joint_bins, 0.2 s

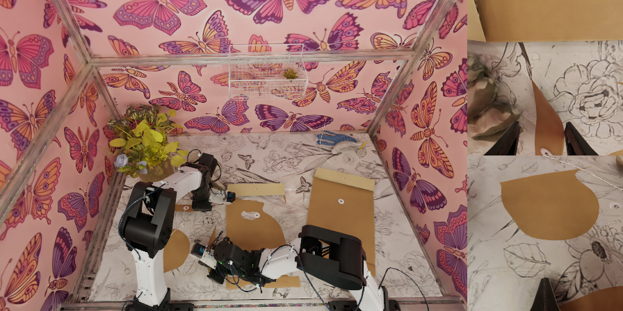R joints 73 123 58 28 0 -1, 152 186 16, 24 77 -59, 96 -29 0, 0. L joints -19 113 76 -47 -3 73, 360 190 34, 11 1 -99, -99 3 -11, 49. Camera -111 69 904, 63 1 -78, -1 -100 -2

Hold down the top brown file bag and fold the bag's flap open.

128 128 129 125 128 128 0 126 117 115 132 127 125 134
